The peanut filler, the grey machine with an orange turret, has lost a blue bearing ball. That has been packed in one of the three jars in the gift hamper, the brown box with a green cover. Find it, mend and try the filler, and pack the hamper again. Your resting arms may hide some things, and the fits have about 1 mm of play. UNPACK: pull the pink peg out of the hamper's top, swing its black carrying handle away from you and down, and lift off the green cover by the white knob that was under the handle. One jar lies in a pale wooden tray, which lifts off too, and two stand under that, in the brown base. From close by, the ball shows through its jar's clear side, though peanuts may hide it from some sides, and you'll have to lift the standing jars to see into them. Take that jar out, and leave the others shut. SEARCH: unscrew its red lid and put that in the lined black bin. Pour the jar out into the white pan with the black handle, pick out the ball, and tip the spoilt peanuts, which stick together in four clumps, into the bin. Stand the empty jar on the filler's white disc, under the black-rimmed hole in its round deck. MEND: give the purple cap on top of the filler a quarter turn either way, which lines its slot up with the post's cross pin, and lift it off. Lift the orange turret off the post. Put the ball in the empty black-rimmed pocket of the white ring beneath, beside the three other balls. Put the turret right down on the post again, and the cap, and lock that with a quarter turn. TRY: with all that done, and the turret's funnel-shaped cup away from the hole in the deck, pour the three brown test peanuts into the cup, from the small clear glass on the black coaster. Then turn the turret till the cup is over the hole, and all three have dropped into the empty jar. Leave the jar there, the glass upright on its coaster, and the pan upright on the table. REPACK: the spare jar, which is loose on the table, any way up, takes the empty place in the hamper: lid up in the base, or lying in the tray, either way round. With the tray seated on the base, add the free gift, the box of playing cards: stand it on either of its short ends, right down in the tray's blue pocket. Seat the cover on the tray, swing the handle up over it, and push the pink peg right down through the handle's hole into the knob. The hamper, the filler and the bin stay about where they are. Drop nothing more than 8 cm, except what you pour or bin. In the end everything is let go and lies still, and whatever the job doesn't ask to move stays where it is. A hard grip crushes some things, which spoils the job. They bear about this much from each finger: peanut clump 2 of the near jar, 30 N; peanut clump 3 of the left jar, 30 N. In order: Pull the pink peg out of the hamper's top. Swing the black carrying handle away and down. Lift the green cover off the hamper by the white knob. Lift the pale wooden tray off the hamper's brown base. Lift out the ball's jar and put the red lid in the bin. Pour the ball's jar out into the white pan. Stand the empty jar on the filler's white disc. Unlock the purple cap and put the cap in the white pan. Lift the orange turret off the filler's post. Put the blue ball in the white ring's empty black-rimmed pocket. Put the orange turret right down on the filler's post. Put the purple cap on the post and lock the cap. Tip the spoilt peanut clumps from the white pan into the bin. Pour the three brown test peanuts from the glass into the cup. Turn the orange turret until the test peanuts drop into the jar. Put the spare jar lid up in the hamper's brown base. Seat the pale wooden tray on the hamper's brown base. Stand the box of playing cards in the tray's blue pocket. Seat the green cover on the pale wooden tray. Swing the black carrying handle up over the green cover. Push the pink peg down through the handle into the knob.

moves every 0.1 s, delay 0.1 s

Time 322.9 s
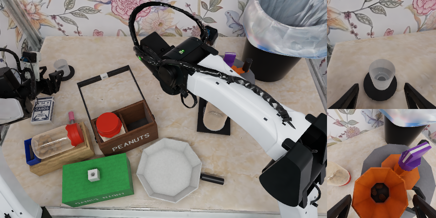C560 R524622354543565562584496446093 L394662390529531590595500470070

R501500508501497504500
R498497503501497504500
R497496500500497504500
R497496498500497504495
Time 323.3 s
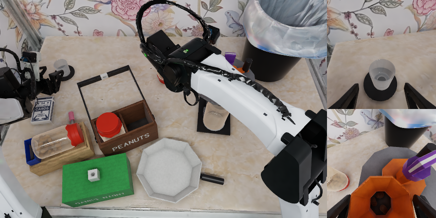C560 R525624358543564563584497445093 L393662390529531591595500470070

R498496497500497504495
R498496497500498503495
R499495496499498503495
R499492497500498504500
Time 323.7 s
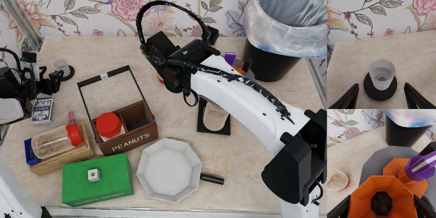C560 R525625358543565563584497446087 L393662390529531591595500470070

R499493497500498503500
R500496498
hold
R499505500
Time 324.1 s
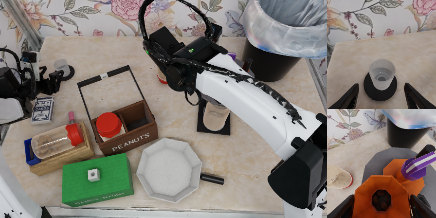C560 R525622357539565565585501448084 L393662390529531591595500470070

R500505499499497499500
R500504497500493499500
R502502493500485499500
R501494492502479501500
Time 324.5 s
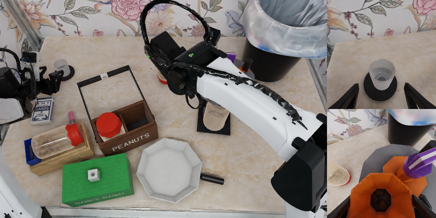C560 R525625356538566564587498451084 L393662390529531591595500470070

R501489493503475502500
R500488496504474502500
R500489500504473501500
R500491500505473501500
